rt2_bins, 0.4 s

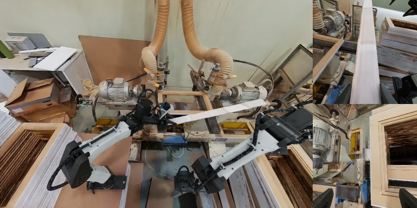R 131 -516 383, 30 -62 -72, -92 1 -39, 94. L 245 -116 311, 8 -96 -25, -98 -12 16, 40. Camera -111 -9 849, 66 -2 -75, 1 -100 3

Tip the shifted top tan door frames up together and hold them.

0 128 128 128 128 128 128 0 126 91 111 136 130 113 255
